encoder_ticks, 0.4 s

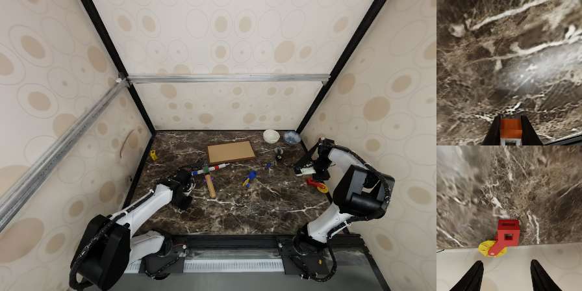R joints -23 104 76 -57 12 -109, 305 -470 86, -1 -22 -98, 100 -9 1, 50. L joints -21 73 37 -52 0 5, 175 237 47, 4 -2 -100, -44 -90 0, 23. Camera -55 64 799, 63 -1 -77, -1 -100 0
1788,3226,2909,1398,2189,807,50,1805,2875,2465,1462,2047,2101,23

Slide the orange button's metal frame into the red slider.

1788,3226,2909,1398,2189,807,50,1804,2871,2484,1447,2049,2100,0
